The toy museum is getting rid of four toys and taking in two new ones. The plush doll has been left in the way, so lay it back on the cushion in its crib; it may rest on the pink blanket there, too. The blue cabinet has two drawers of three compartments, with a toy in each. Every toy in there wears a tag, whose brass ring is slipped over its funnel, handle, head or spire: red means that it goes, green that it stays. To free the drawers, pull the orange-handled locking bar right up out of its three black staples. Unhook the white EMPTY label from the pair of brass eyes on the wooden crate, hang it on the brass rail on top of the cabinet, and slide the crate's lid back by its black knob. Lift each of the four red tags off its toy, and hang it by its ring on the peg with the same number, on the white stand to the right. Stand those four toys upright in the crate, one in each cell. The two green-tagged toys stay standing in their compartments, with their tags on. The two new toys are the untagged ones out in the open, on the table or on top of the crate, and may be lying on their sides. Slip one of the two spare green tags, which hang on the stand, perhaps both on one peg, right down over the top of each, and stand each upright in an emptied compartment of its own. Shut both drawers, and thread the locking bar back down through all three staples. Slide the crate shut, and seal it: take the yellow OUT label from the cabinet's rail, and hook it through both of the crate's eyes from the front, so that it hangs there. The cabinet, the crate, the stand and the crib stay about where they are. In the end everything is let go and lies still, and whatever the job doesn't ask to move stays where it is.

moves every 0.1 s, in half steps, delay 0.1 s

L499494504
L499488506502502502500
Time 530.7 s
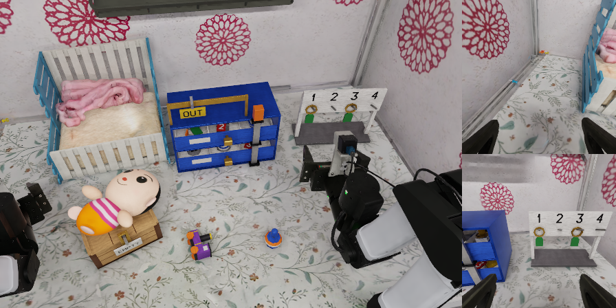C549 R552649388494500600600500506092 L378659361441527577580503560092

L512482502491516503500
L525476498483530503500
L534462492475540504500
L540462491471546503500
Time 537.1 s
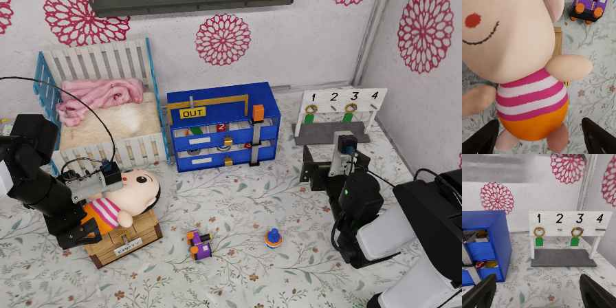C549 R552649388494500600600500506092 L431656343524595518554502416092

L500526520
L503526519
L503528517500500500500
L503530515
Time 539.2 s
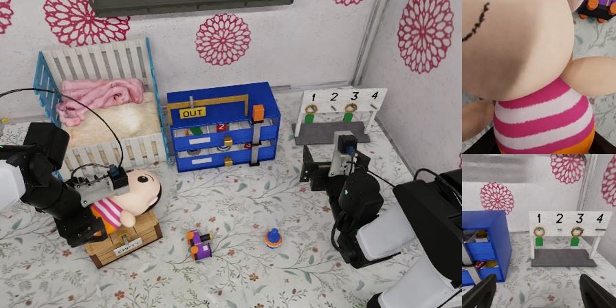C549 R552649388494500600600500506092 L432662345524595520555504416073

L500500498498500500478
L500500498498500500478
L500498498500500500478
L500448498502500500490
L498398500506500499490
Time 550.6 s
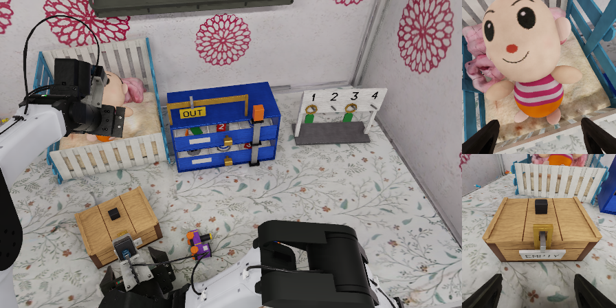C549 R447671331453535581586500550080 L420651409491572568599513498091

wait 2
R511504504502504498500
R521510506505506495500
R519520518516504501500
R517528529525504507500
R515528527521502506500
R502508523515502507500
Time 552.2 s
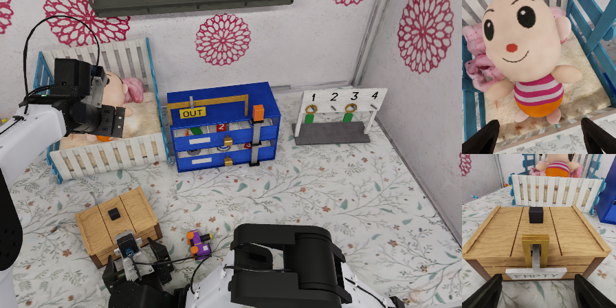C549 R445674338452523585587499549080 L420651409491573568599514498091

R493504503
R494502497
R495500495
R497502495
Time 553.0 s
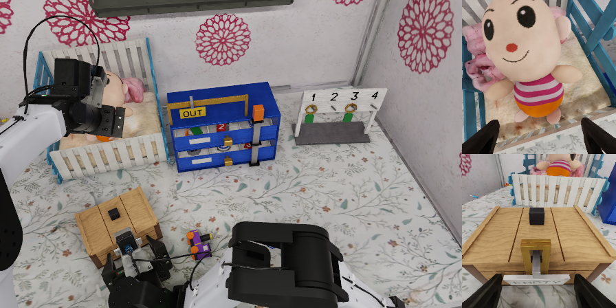C549 R444675339451523584587499550080 L420651409491573568599514498091

hold
hold
hold
R502502500500500500464
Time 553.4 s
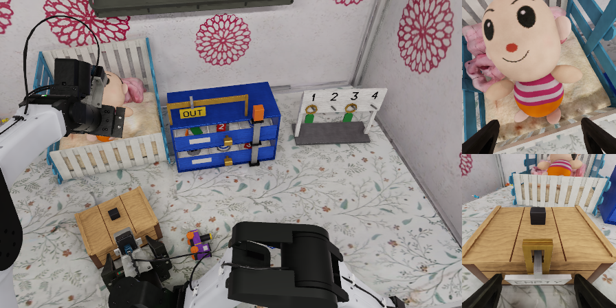C549 R444675339451523584586499550080 L420651409491573568599514498091

R502500500500500500464
R502500500500500500481
R502502500500500500488
R502502500500500500488
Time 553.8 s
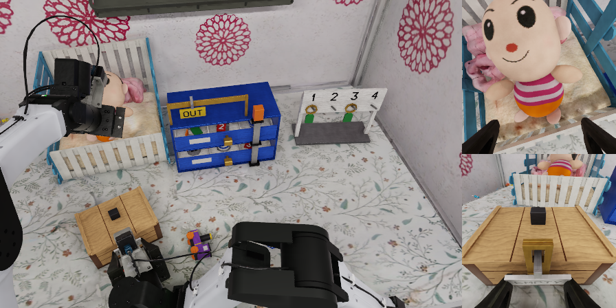C549 R444675339451523584586500550057 L420651409491573568599514498091

R502502500500500500488
R502494500
R502486500500502500490
R502486500
R502486500
R502486500
R502486500
R502486500
R502486500
R502486500
R500488502
R500488502
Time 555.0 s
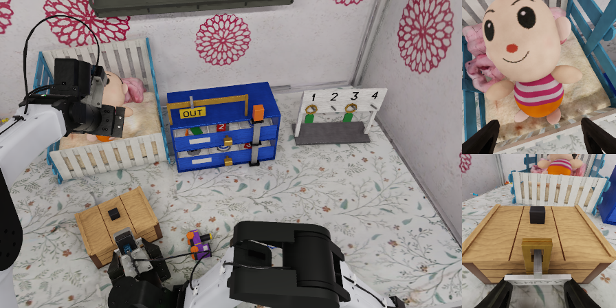C549 R445675339452524584586498550057 L420651409491573568599514498091

R498488502
R498490500
R498492500
R498494500
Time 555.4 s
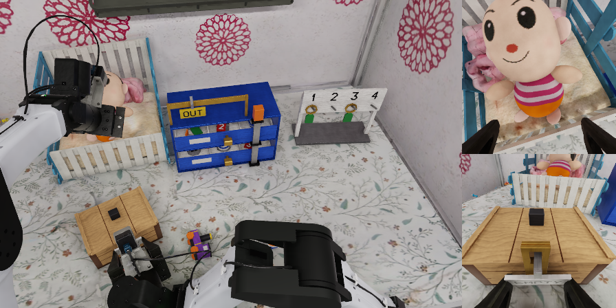C549 R445674339452524584587498550057 L420651409491573568599514498091

R498494500
R498494500
R498494500
R498494502
R498496502
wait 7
R499498494
R500498488
R501500484500498502490
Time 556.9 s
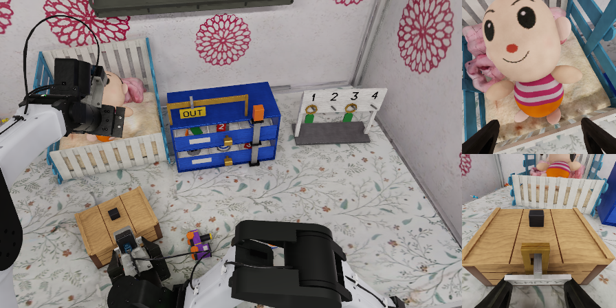C549 R445674339452523585587499550057 L420651409491573568599514498091

R502500486
R504500487
R506502489
R506506491497498493490
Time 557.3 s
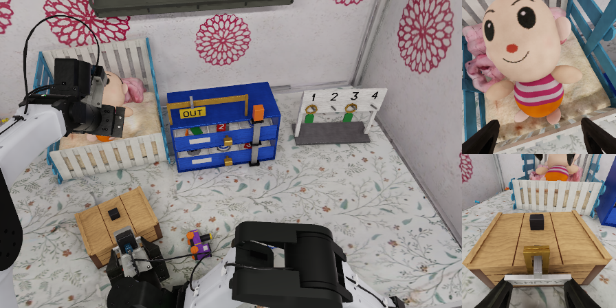C549 R444672338452521585587502549057 L420651409491573568599514498091

R506508491497498493490
R506508491499498494490
R506508491499498494490
R506508491499498492490
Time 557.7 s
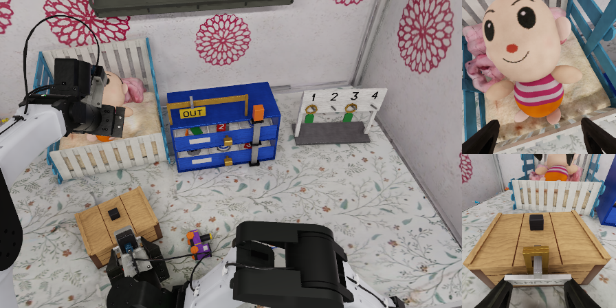C549 R445672338452522585587502549057 L420651409491573568599514498091

R506508491499498492490
R503508492499498494490
R503506494
R502506498
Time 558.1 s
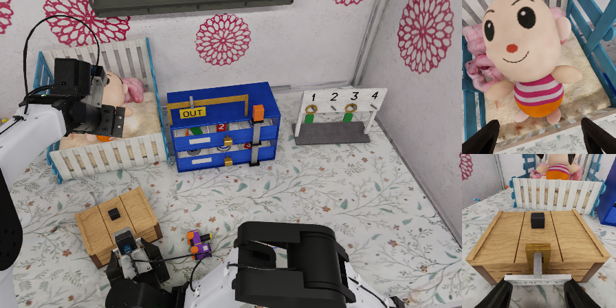C549 R445672337452523585587500549057 L420651409491573568599514498091

R504506501
R504506501
R502506500
R502506500
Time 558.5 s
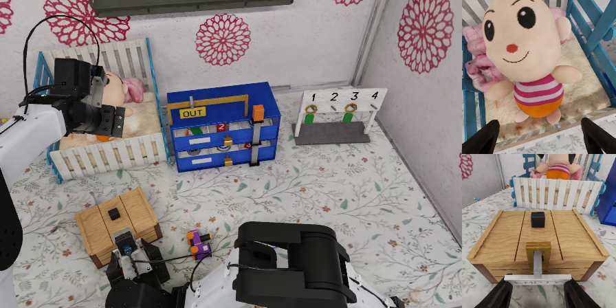C549 R445672337452523585587500549057 L420651409491573568599514498091

R502506500
R502506500
R500504500
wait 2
R500502498
R503504494
R506504491
R508504489
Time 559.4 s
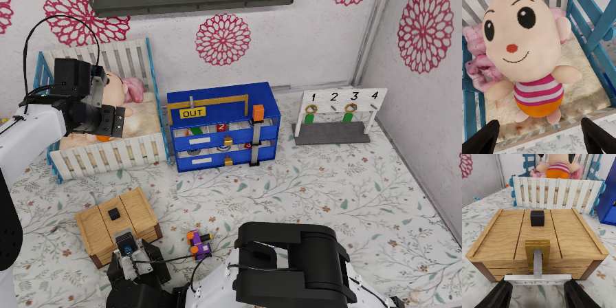C549 R445673337452524584587500550057 L420651409491573568599514498091

R508500489
R508498491
R507494495
R504494499
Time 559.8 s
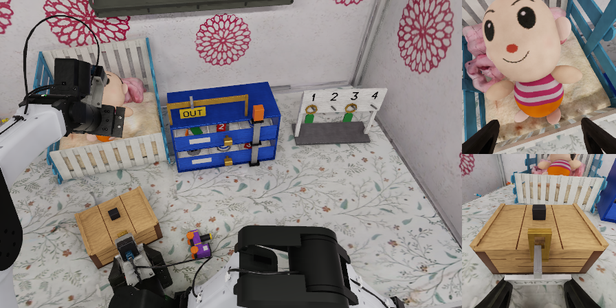C549 R446674334451524584586499551057 L420651409491573568599514498091

R504494503
R504494503
R504494503
R504494503
R502496502
hold
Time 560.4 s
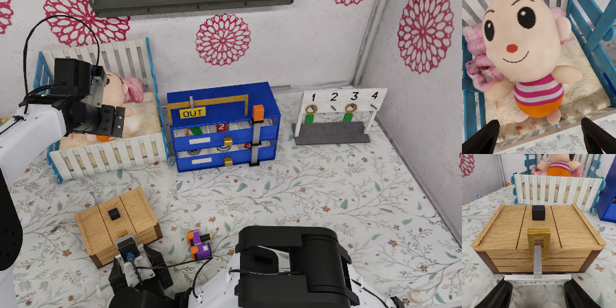C549 R446673335452524584587500550057 L420651409491573568599514498091

hold
hold
hold
R529490499498504498490
R556480496497508495490
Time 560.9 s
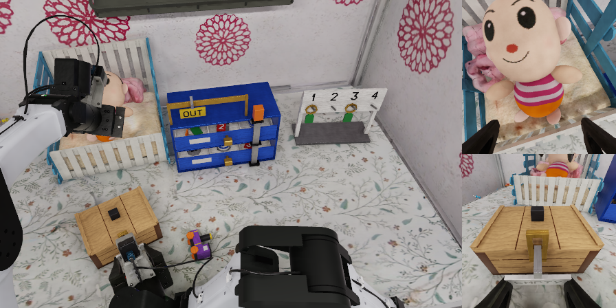C549 R447673335452524585587500549057 L420651409491573568599514498091

R552480495497506495490
R561462523494510499490
R574456552492514497490
R583460568491516492490
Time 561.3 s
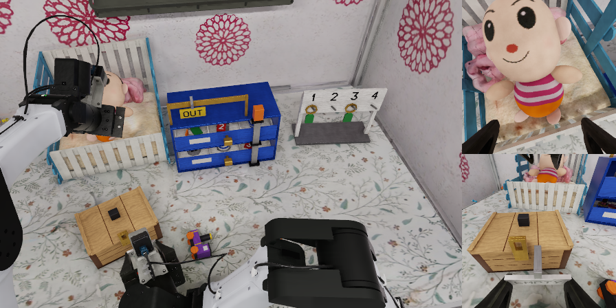C549 R457665335455525586589501546057 L420651409491573568599514498091

R574460574491514494490
R561474566491510492490
R540500540492504488490
R535502541492502486490
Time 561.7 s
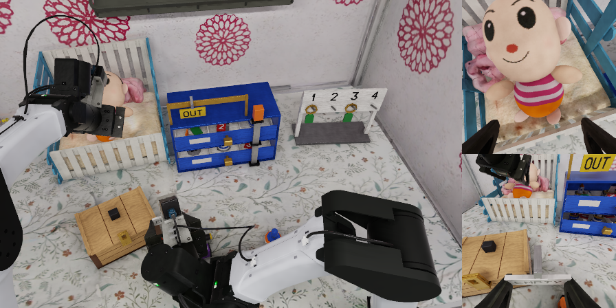C549 R467656346463526589593504537057 L420651409491573568599514498091

R536498547493502484490
R546488563493504484490
R536490551494502487490
R534474563494502491490
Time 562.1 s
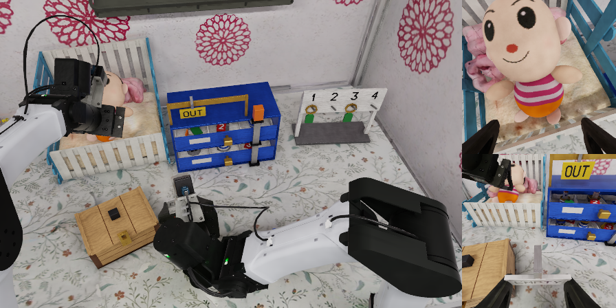C549 R475651356469529591595503531057 L420651409491573568599514498091

R535460577493502493490
R539452588493504493490
R536446586494504497490
R526456570493500495490
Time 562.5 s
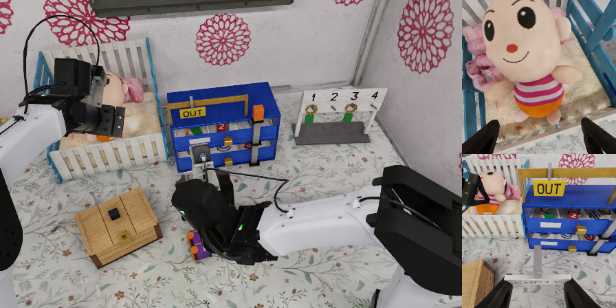C549 R482645367475531592597502525057 L420651409491573568599514498091

R516476549493496493490
R517478552492496490490
R520474556493496493490
R526464570493498495490
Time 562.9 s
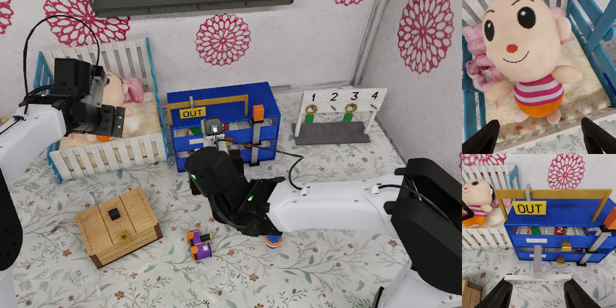C549 R488640378479534592598501522057 L420651409491573568599514498091

R520468556494498497490
R515474553495498495490
R512484549493496493490
R511488551493496493490
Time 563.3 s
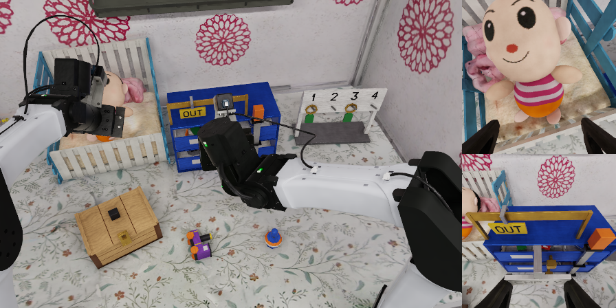C549 R493635386482535592598501519057 L420651409491573568599514498091

R511496551491498492490
R504506543491496492490
R496516534491494492490
R492522531491494492490
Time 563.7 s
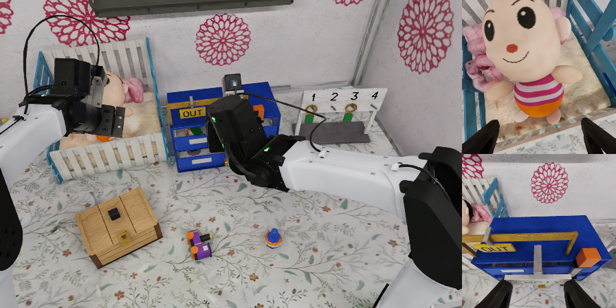C549 R496631393484536592599502516057 L420651409491573568599514498091

R489522528493496493490
R487518530495496495490
R487516530497496495490
R489516527496496497490
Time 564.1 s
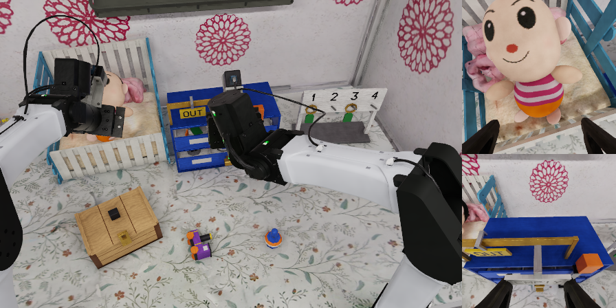C549 R497632395485538591599500516057 L420651409491573568599514498091

R492516525
R492512525496498497490
R492512523
R490512521
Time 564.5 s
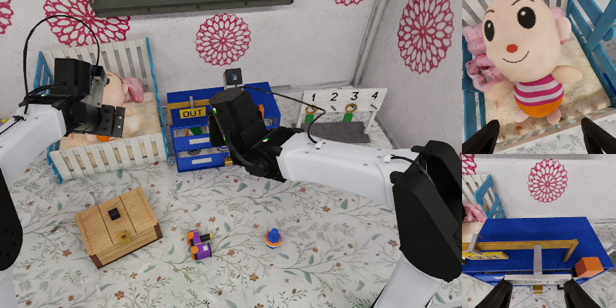C549 R497632397485538591599500516057 L420651409491573568599514498091

R491516517
R491516517
R489516516
R489516516497496495490
R492514513
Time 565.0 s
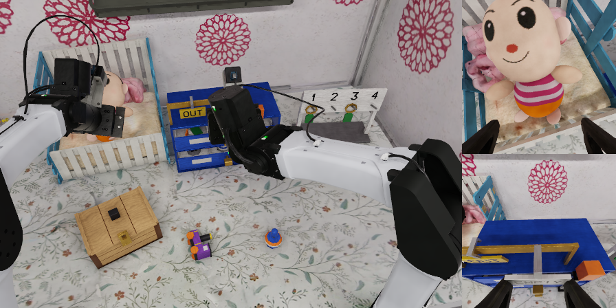C549 R497632398486538591599500515057 L420651409491573568599514498091

R495508505
hold
hold
hold
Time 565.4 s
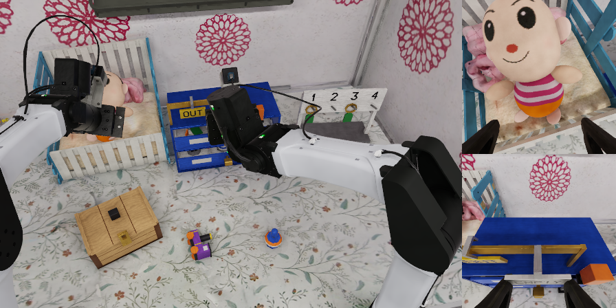C549 R496634399485540591599499517057 L420651409491573568599514498091

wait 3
R500496502502502502490
R497492504503502505490
R495490515505500505490
R495490526505500505490
R496490536507500505490
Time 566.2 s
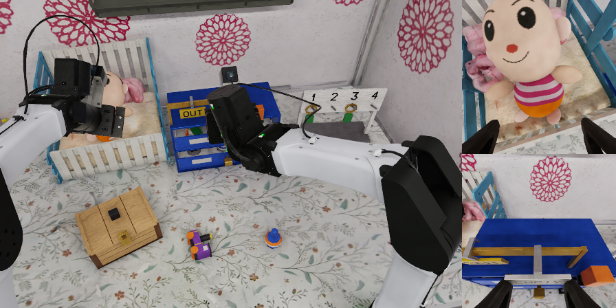C549 R496634400485539591598499517057 L420651409491573568599514498091

R495490538507500505490
R493490525505498505490
R492488513505498505490
R495496503504498503490
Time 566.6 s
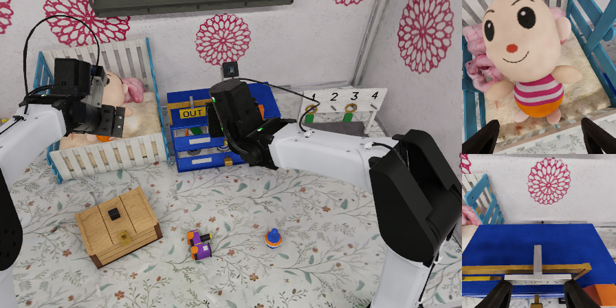C549 R496634405485539591599499517057 L420651409491573568599514498091

R498502500
R500504500502500502490
R500510500
R500516502
R498520502
R497524504
R497526504
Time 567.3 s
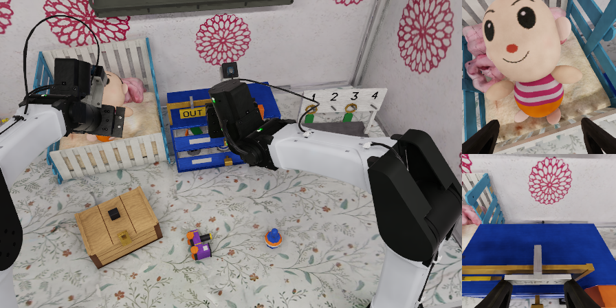C549 R495635405484538591599499517057 L420651409491573568599514498091

R500522502
R502518500
R502514498
R504514499
